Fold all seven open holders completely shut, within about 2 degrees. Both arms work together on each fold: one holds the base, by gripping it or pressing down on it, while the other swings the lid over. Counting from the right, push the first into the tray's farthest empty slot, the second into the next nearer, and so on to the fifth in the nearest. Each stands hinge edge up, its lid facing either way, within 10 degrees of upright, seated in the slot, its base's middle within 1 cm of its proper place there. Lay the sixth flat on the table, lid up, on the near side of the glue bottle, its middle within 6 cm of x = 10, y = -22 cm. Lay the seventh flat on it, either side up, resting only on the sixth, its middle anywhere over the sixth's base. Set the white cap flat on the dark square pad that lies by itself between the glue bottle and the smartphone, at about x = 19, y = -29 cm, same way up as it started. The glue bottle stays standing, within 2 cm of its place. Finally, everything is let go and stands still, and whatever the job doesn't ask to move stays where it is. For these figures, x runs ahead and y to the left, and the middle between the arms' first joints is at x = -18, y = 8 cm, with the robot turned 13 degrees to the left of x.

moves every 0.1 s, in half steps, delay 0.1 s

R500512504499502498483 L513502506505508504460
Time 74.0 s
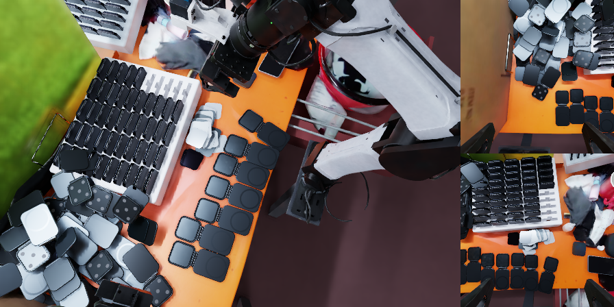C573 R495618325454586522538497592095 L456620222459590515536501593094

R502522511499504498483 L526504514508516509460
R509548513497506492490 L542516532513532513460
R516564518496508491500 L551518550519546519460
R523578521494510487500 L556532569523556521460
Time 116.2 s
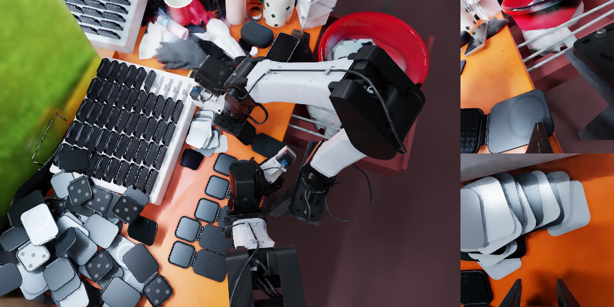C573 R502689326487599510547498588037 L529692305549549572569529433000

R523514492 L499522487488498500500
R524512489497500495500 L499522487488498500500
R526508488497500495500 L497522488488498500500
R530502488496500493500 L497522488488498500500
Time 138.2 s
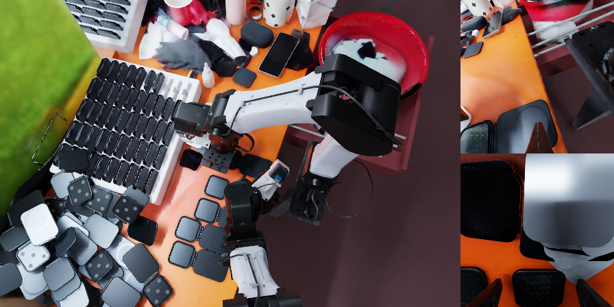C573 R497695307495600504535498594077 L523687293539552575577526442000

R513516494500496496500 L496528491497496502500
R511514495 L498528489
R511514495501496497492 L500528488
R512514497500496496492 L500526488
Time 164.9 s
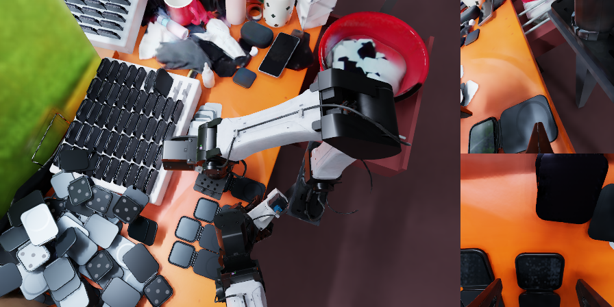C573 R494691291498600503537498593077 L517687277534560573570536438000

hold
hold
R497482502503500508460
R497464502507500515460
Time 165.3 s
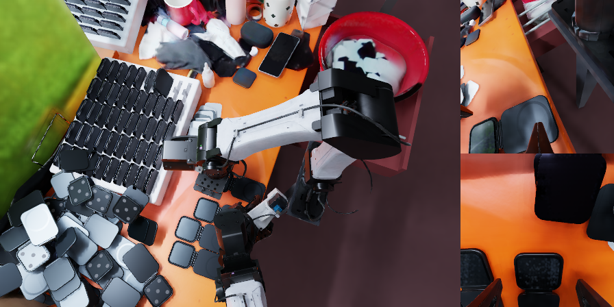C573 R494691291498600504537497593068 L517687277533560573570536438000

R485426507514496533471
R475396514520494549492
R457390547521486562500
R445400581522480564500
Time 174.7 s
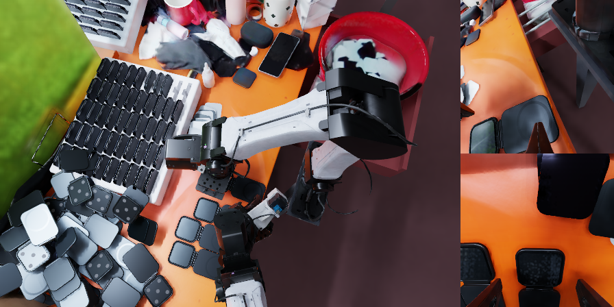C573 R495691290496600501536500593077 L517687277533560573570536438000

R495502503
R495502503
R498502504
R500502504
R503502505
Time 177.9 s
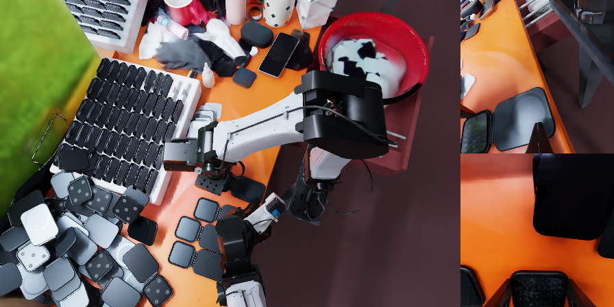C573 R493696291497600504536498593056 L516692276530558575571538442000

R474474507519504547490 L508528478493500497500
R472468508521504555490 L508528478492500495500
R477464508524506563490 L508528478491500497500
R481460507525506565490 L508530478490500495500
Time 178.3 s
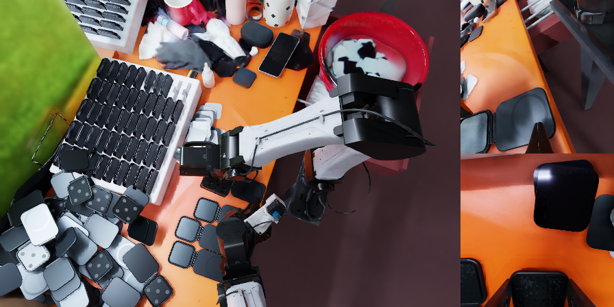C573 R493694292477597511537498593056 L516692276530556577571540443000

R487460506525508565490 L508530476488500496500
R493460504525508560490 L508530476488500496500
R497466502521508555490 L506530477488500496500
R499470503518508550490 L508528478488500496500
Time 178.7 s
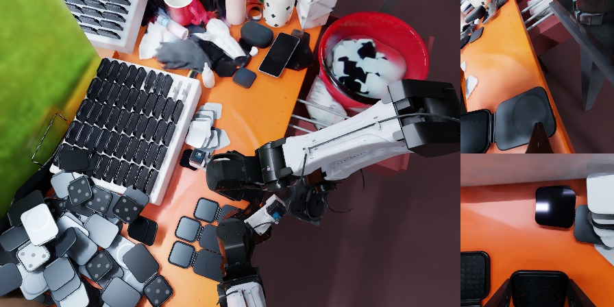C573 R494691291451584522537497593056 L516692276530556577571541443000

R504480502513506539490 L506528480486500497500
R507486500510502530490 L504526481486500497500
R506492498506502517490 L503526479486498497500
R506498498504500509490 L502524482487498499500
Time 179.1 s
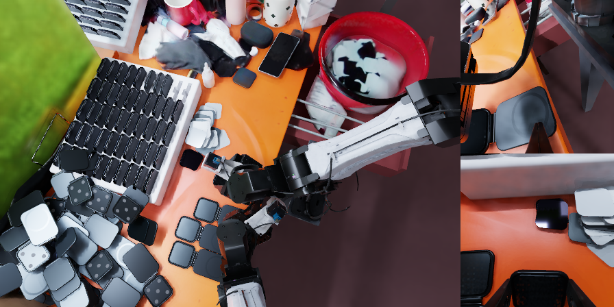C573 R495689291436572528537497593056 L517692276531555577571541443000

R504502500502502503531 L501524483487498499500
R504502500501500502531 L501522483487498499500
R501502502499500498521 L499522484489498498500
R495500503497500495500 L502522484490500499500
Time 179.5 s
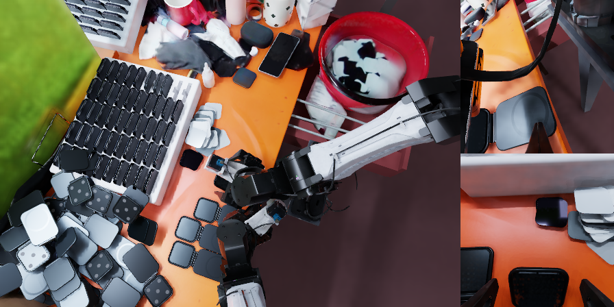C573 R496689291436571528536496593085 L517692276531555577571540443000

R485500503492500484500 L500520486490500499500
R475496502486498475500 L502520484490500499500
R463490498480496465500 L502520484490500499500
R461490494474494460500 L502520484490500499500
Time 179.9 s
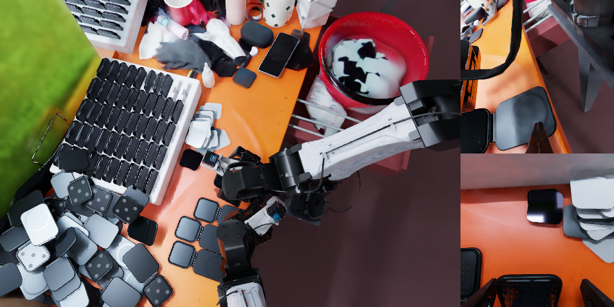C573 R496691293447579529539493592086 L517692276531555577571540443000

R464492492472492454500 L502520484490500499500
R473496491470490450500 L502520484490500499500
R484498489471490452500 L502520484490500499500
R491498489472492454500 L502520484490500499500
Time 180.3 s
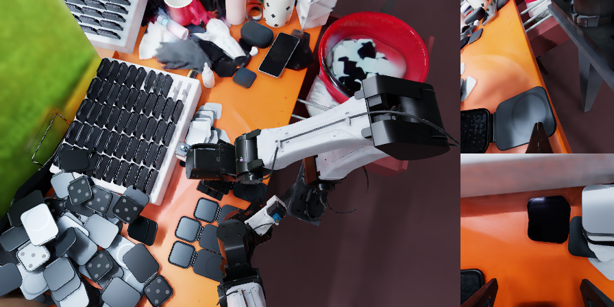C573 R489690295468593519539494592086 L517692276531555577571540443000

R497498488479492464500 L502520484490500499500
R500496488484494475500 L502520484490500499500
R507496488489494486500 L502520484490500499500
R505494490492496491500 L502520484490500499500
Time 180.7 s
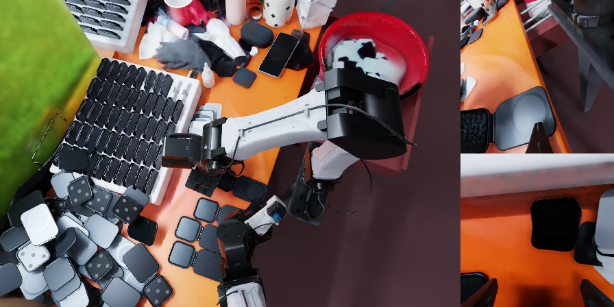C573 R487691295485598511537496593086 L517692276531555577571540443000

R502492492495496496460 L502520484490500499500
R496492493496498500460 L502520484490500499500
R493492493497498502468 L502520484490500499500
R491492494497498502489 L502520484490500499500
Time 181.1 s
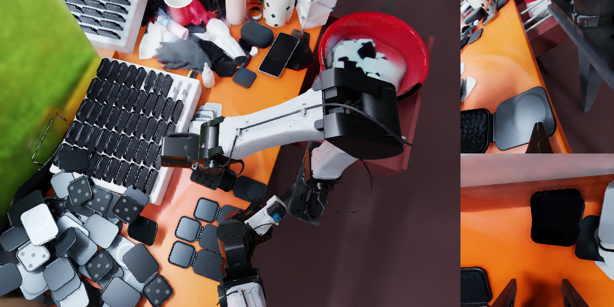C573 R488691294488599509536496593045 L517692276531555577571540443000

R490492495497498502494 L502520484490500499500
R493494497 L502520484490500499500
R496498498 L502520484490500499500
L502520484490500499500
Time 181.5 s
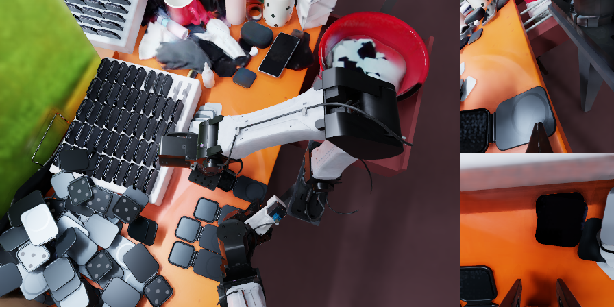C573 R487690294487599508536497593037 L517692276531555577571540443000

L502520484490500499500
L502520484490500499500
L502520484490500499500
L502520484490500499500
L502520484490500499500
L502520484490500499500
L502520484490500499500
R503502501 L503520486490500499500
R506504498501500502500 L503520486490500499500
R513506499 L503520486490500499500
R519508497 L500520486490500499500
R526504495500500500500 L500520486490500499500
R525496494500502500500 L500520486490500499500
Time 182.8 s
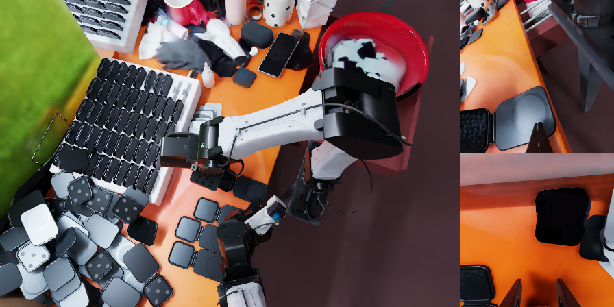C573 R488691293488599507535498593037 L517692276531555577571540443000

R526490493 L503520486490500499500
R532490491500502496500 L503520486490500499500
R540488488497502492500 L503520486490500499500
R546486487498502489500 L500520486490500499500
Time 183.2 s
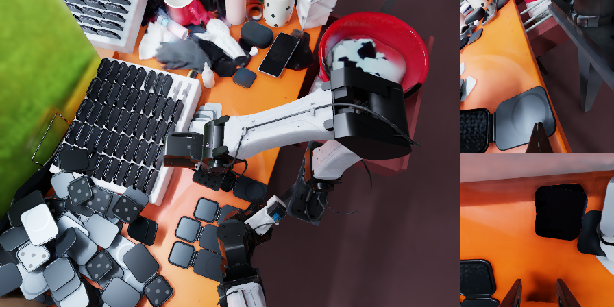C573 R489689293487599507535498593037 L517692276531555577571540443000

R554484484495502484500 L500520486490500499500
R561484480494502480500 L502520484490500499500
R569486477493502474500 L503520486490500499500
R575488476489500469500 L503520486490500499500
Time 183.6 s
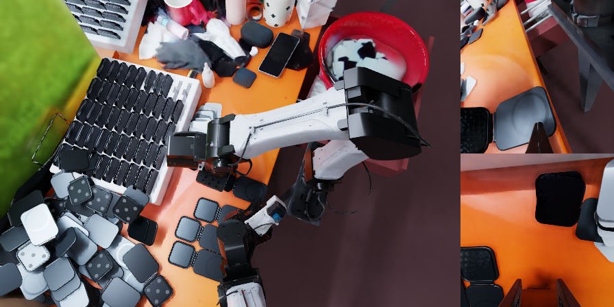C573 R493686292489599506536498593037 L517692276531555577571540443000

R586494471488500463500 L502520484490500499500
R595498467487500461500 L500520486490500499500
R591508467487500461500 L500520486490500499500
R580516472486502464500 L502520484490500499500
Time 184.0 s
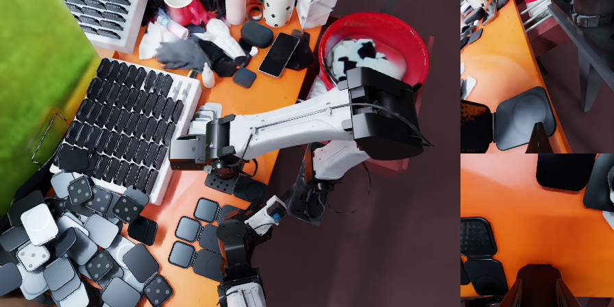C573 R501685288503600500534499594037 L517692276531555577571540443000

R565528475487504468500 L503520486490500499500
R559538476489504472500 L503520486490500499500
R547542481491502479500 L503518486490500499500
R536540486495502484500 L500518486490500499500
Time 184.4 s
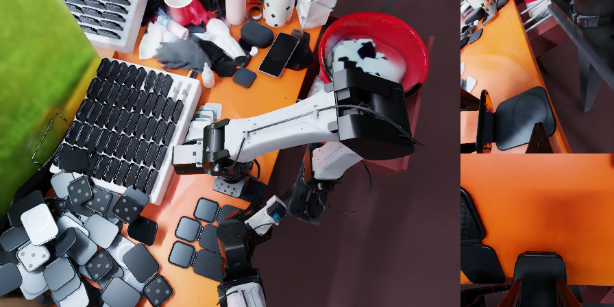C573 R508688285516599495535499594037 L517692276531555577571540442000

R524538489496502491500 L504514488490500499500
R519536493498502494500 L507510488490500499500
R520528494 L511504491490500499500
R523524495500502493500 L515500493493498500500
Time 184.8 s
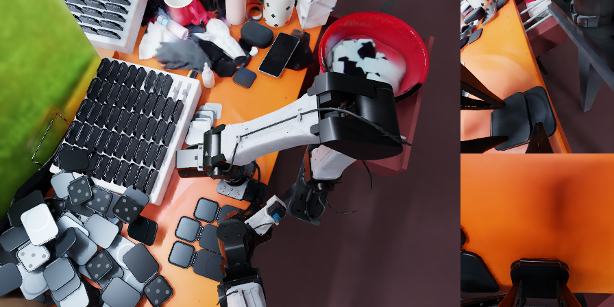C573 R510693285520598494535499594037 L517692275531555577571540442000

R523520495500502493500 L514494496
R525518494499502491500 L512488500500500500500
R526518495499502491500 L513482501
R526518495499502491500 L512478504506504498500
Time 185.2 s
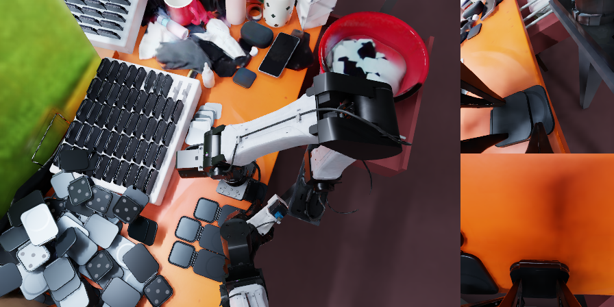C573 R510693285520598494535499594037 L517692275529558576573539443000

R526514495499500491500 L512472507509506499500
R526510495499500491500 L511468510512506500500
R521498499501500490500 L513460513514506500500
R516486499499502491500 L513454516517506501500
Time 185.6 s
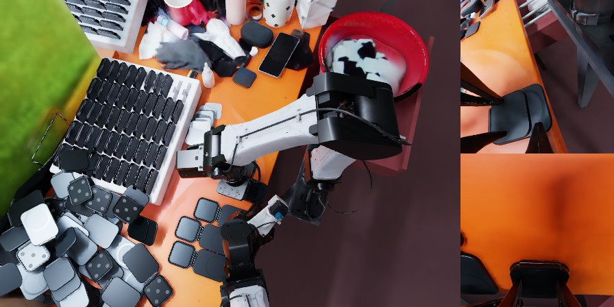C573 R510693285520598494535499594037 L517692274529559575573538443000

R505482504499502491540 L513446520520506501500
R494482509500502493540 L512440526523506502500
R495490508500500493525 L510432534528506503500
R504498507500500493500 L508426538531506504500
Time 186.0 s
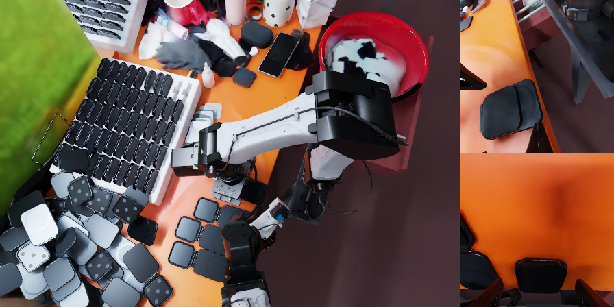C573 R508691285520598493535499594076 L518693272529562573573535441000

R516500502499498491500 L507426541533506503500
R517498501500500493500 L505426542534506504500
R514498500500500493500 L505426544535506503500
R514498500 L505426544535506503500
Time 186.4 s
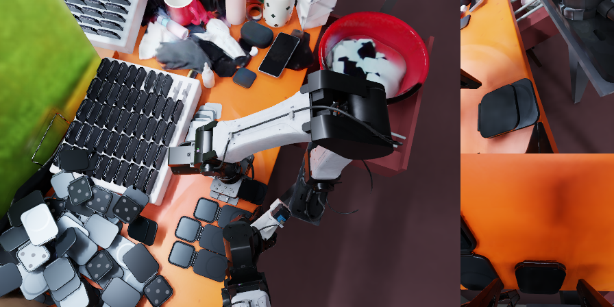C573 R508691285521598493535499594079 L519693271530563572573534440000

R514498500 L505426544535506503500
R512498500 L505426544535506503500
R510500501 L505428544534506504500
R506500501 L502432544533506503500
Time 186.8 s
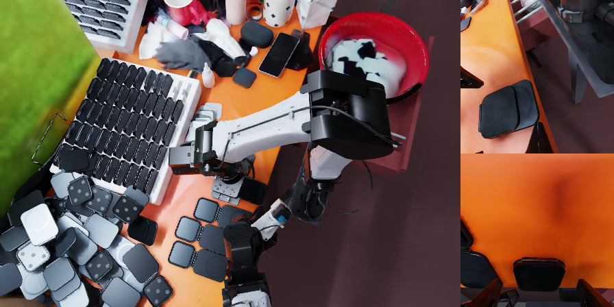C573 R509691285523597493535498594079 L519692271530562573572535441000

L502442539528504503500
L498454534524502504500
L498464527518502502500
L498474518514502503500
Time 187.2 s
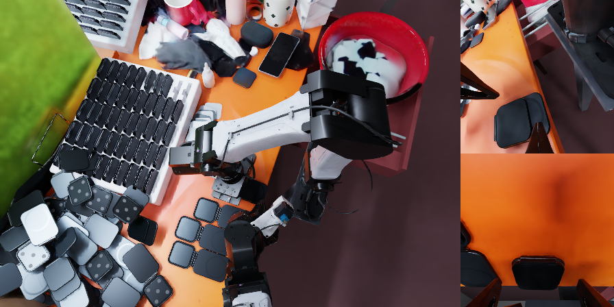C573 R509691285524597493535498594079 L520687275531556577571540443000

L498484511508500502500
L498492504
hold
hold
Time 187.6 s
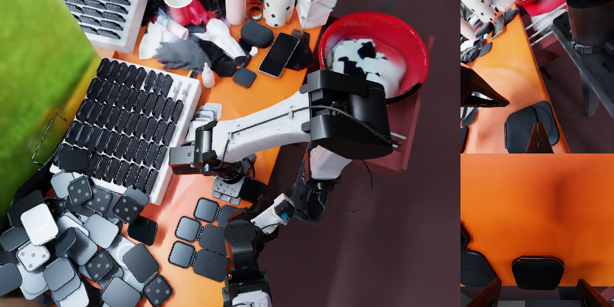C573 R509691286524597493535498594079 L520684277531551580570544444000

L499504498
L499506498
L499504498
L499506498
L499506498
L499504498
L499504498
L499504498
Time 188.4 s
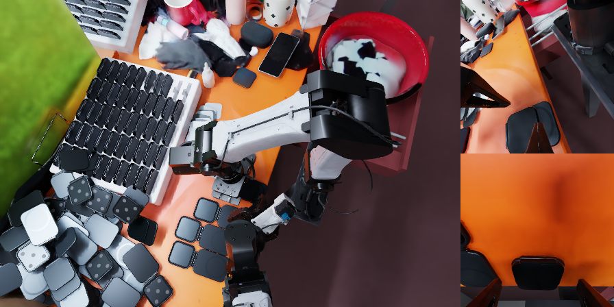C573 R509691286524597493535498594079 L519684277531551580570544445000

R493512500500500504500 L490498492
R487524501500498507500 L482494483
R491530501499500506500 L474492474
R498532501 L468496466496498498500
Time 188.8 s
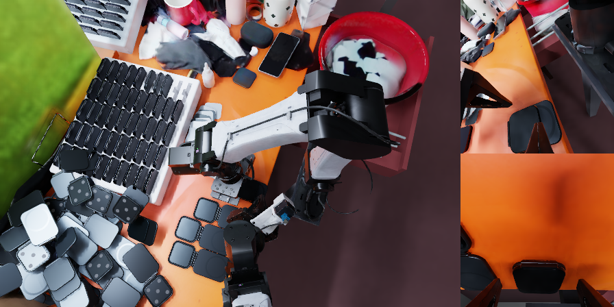C573 R508692286523597493535499594079 L518682277530551581571545445000

R502524499500500500500 L472508456491500497500
R503516498 L477516453488502496500
R503510498 L479518452487502494500
R505506497 L479518452487502494500
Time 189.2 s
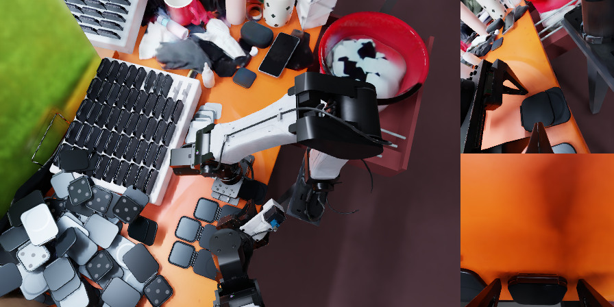C573 R509695286523597493536498593079 L512680273527551582572545448000

R505506497 L480518451487504494500
R506506498 L480516451487504494500
R504506500500498500487 L482518450486504493500
R506506498500498500487 L485520450485504491500
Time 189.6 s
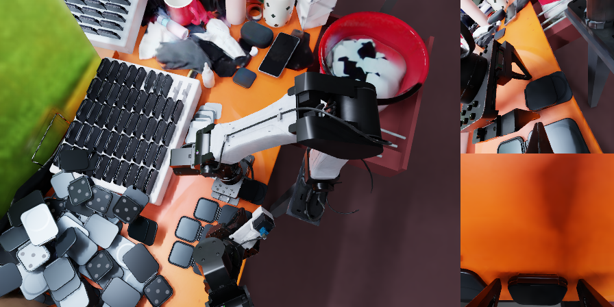C573 R509695286523597493536498593076 L506680268525554580573544448000

R503506498498498501478 L484522453483502485500
R502506496498500501485 L483520456484500482500
R503504498497500499488 L480512465486496478500
R505504497499500498490 L479502475486494475500
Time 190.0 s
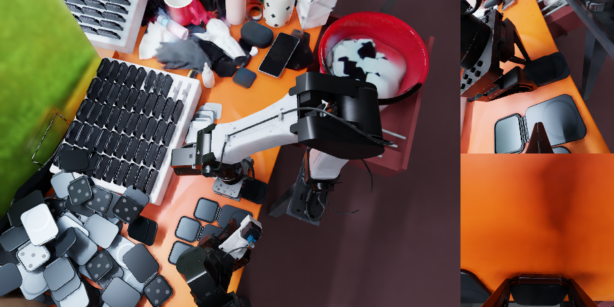C573 R509695286523597494535498594059 L501683262525559577577536448000

R507482496498500497491 L481496486490492473500
R508458495498498497491 L485498491490490470500
R498422516502498506490 L489504490489490469500
R483388537506496520490 L490506492487488465500
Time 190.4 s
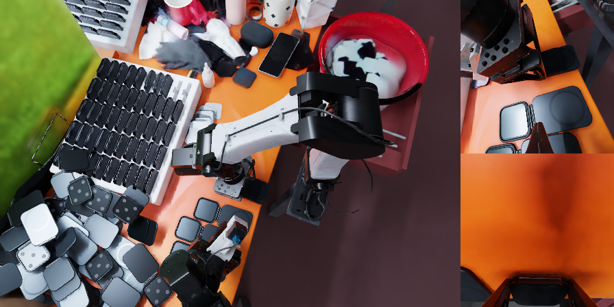C573 R510694286524597494535497594058 L496682261525559577583528451000

R449378583513486549490 L487504494489486464500
R433386622522478567490 L486502497490486466500
R429398641529476574490 L487506494491484463500
R419398643532474579490 L488510496491484463500
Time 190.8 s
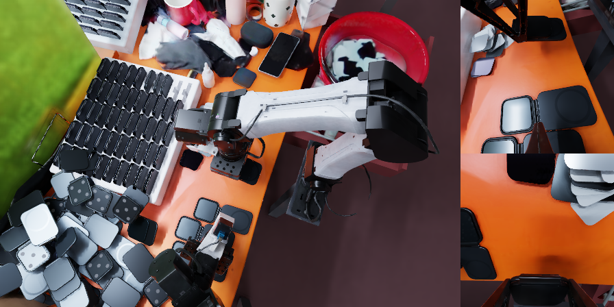C573 R503678299499600499534501594058 L493682261526560576589516457000

R411392646533474584490 L490516495491486468500
R405382647536474589490 L493520497493490471500
R401368649539476594490 L498522497496494479500
R397356650543478596490 L499520498499496484500
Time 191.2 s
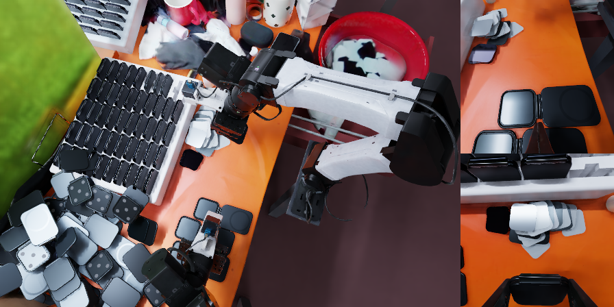C573 R496668323465593512532500595058 L491685260527561575593504463000

R399362634544482593490 L500514500502498489500
R401370616544484591490 L502512499503500491500
R412408574535488573490 L503512498502500492500
R426446541524490556490 L506512494501500490500
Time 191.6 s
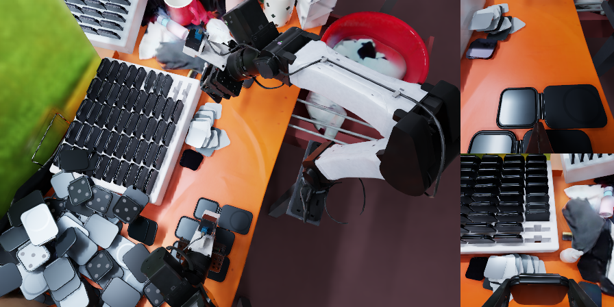C573 R486656343433570525532497595058 L490688261527560575593502464000

R443470515514492541490 L507510493501500490500
R453472509510494534490 L509508492501500490500
R463476502505494526490 L510508489498500489500
R471480500503496519490 L510508489498500489500
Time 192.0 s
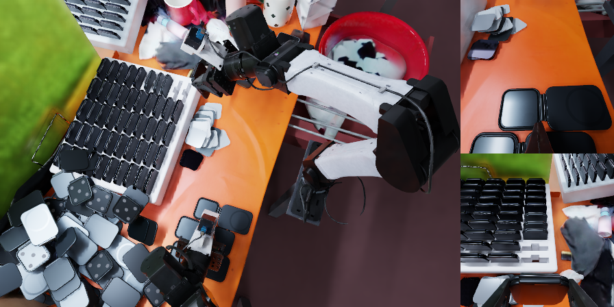C573 R481658346424560526531497595058 L489688261527559576593503465000

R476476499503496515490 L511508488498500489500
R477472501504496514490 L510510489498500489500
R478468502504496514490 L509508492497500492500
R479468504504496514490 L505504497
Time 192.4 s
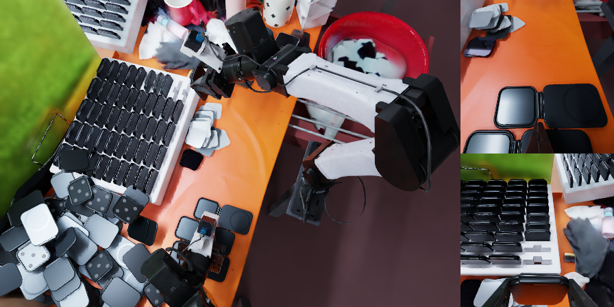C573 R481659345423559526531499595058 L490689260528559576594500465000

R479468504504496514490
R479470504504496514490
R482472505505496511490
R486476504505498508490
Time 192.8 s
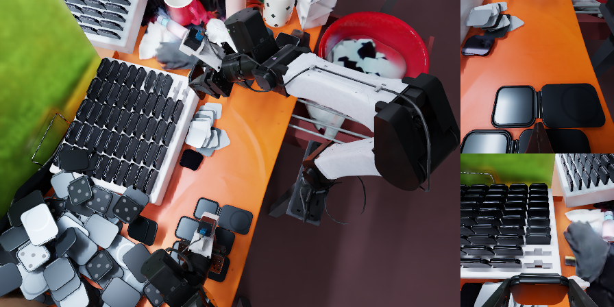C573 R479657345421556525530499595058 L490689260529559576594499465000

R492482503503498505490
R495486503
R498488504
R498490504
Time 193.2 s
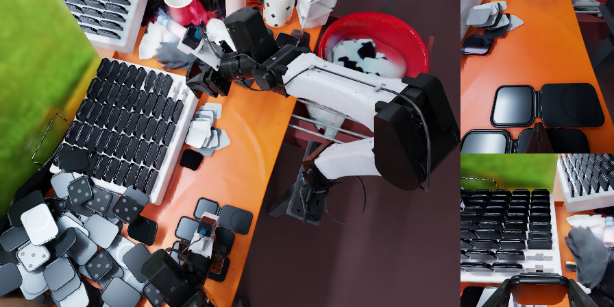C573 R478656345419554525529499596058 L491689260529559575594498465000

R499496503
hold
hold
hold
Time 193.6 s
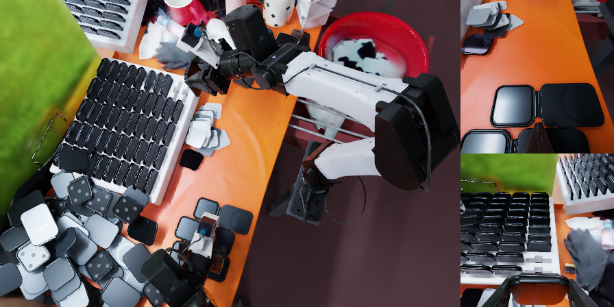C573 R478655345419553525529499596058 L491689260529559575594498465000

R491502504500502504490 L498508501501498502500
R477502508504502509490 L498520501501494502500
R459504514505502518490 L498526501501494502500
R447508518508502523490 L493526504501494502500
R445516519508502528490 L488518510503496505500
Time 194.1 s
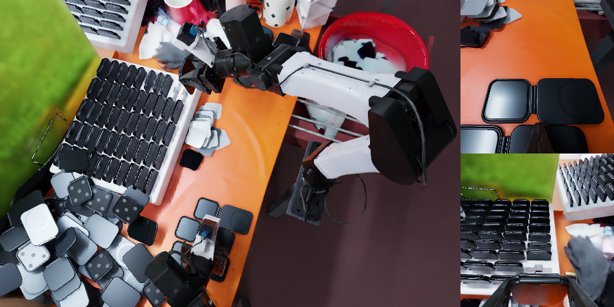C573 R473654347416548526529499596058 L492692259529559575594496466000

R444516520510502530490 L488518508502496506500
R459516517509504525490 L492518503
R473516513509504521490 L494518499496496505500
R488514508507504515490 L498518504495496503500
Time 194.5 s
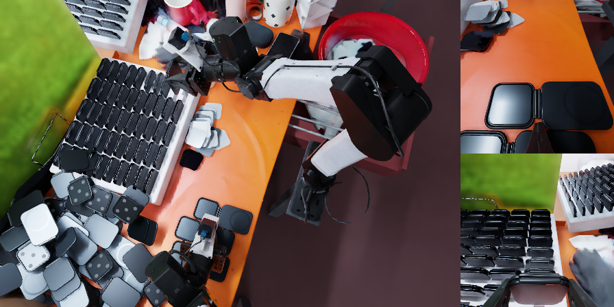C573 R465659349412539526528500596058 L491692260529556578594499466000

R497516507505504508490 L503518508494496502500
R501518502503502505490 L508518516492496503500
R503520501 L513518520491496501500
R506522498 L514516525491496501500
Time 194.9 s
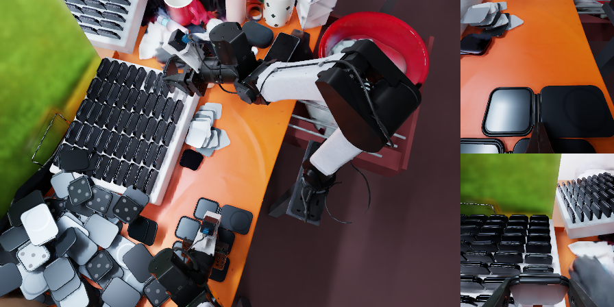C573 R463660350410533528529499596058 L492693262529556578594499466000

R508520497 L510516527493494500500
R507518496 L507516526494494502500
R508518495 L505514523494494502500
R508518495 L498512516494494502500
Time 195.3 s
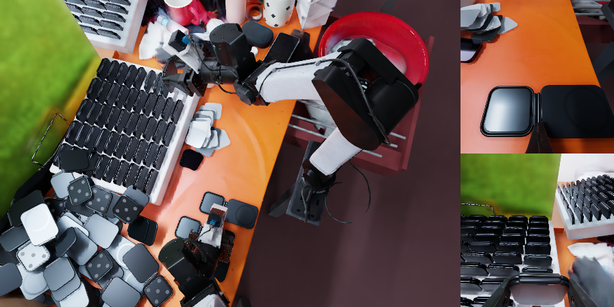C573 R463660351409532528529498596058 L495693266530556577594499465000

R508520495 L495510510495494503500
R507516496 L492510505495494503500
R504510500 L492510505495494503500
R503504501 L492510505495496503500
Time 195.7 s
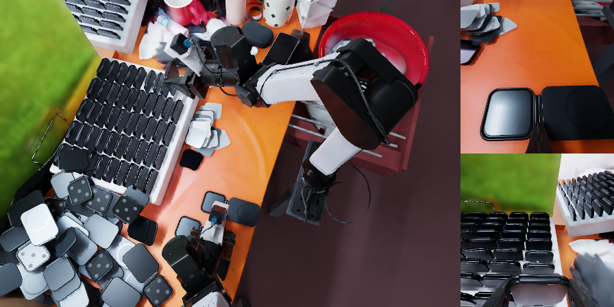C573 R464662350410533528529499596058 L496693267529557577594498466000

L492510505495496503500
L492510503495496503500
L493510500497496502500
L496510498
